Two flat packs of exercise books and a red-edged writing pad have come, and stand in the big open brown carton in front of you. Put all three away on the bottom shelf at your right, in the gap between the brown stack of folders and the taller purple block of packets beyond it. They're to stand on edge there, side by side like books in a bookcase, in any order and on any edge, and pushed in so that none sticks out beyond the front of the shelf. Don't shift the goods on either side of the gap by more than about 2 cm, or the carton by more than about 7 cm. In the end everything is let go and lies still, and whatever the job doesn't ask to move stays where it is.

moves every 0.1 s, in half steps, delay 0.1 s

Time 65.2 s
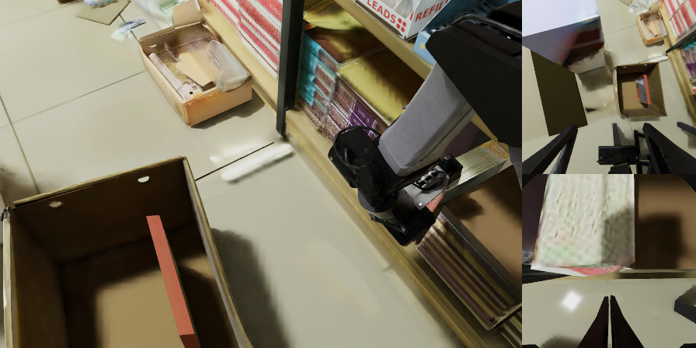C555 R564681354549583525551496414004 L399572297487587548597501524092

R504490503
R504490503
R504490503
R504490503
R504492503
R504496500
R504500498
R504500495
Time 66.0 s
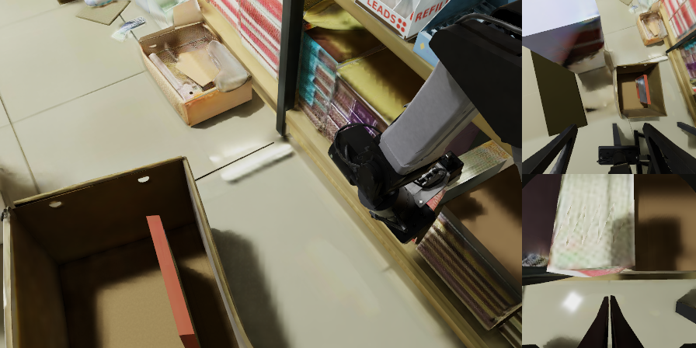C555 R564680354550583526551497414004 L399572297487587548597501524092

R504500495
R503500496
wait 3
R475494495501500502540
R449488493503498505540
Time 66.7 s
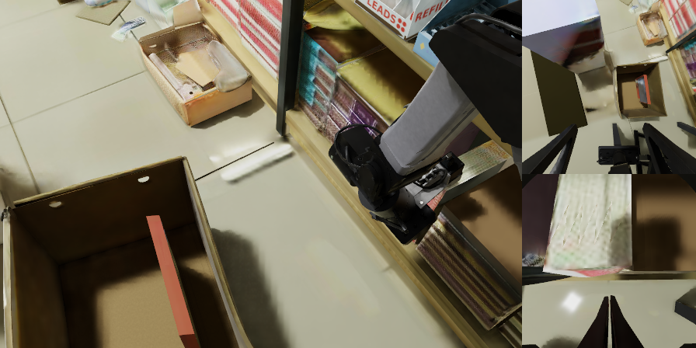C555 R564680354550583526551496414013 L399572297487587548597501524092

R418472472501496506527
R399458462502496508507
R379442452499484507500
R369436446495470507500
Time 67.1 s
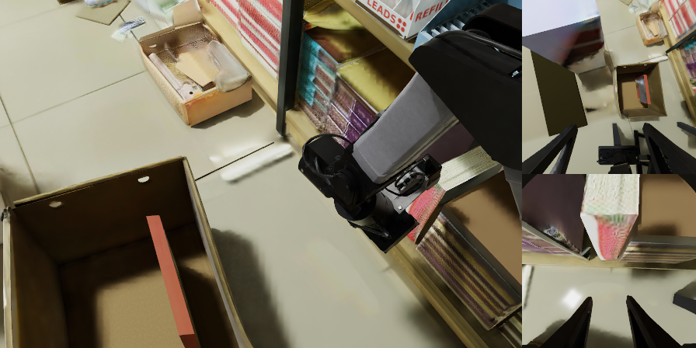C555 R549674349546583532558499418049 L399572297487587548597501524092

R358436452492446506500
R350436462491426509500
R340438472492414511500
R325440480495406512500
